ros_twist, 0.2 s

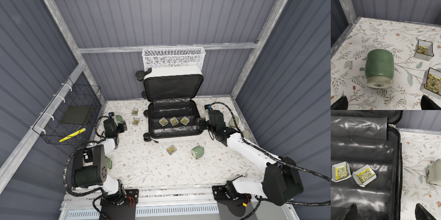R 378 -191 178, 82 15 -56, 17 -99 -3, 69. L 420 373 106, 85 16 -49, 19 -98 1, 87. Camera -124 49 873, 65 -1 -76, -4 -100 -2

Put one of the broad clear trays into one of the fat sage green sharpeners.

right_twist: {linear: {x: 0.009, y: 0.145, z: 0.002}, angular: {x: -0.10, y: 0.20, z: 0.29}}
right_gripper: {position: 0.068}
left_twist: {linear: {x: 0.064, y: 0.043, z: -0.020}, angular: {x: -0.02, y: 0.05, z: 0.02}}
left_gripper: {position: 0.086}
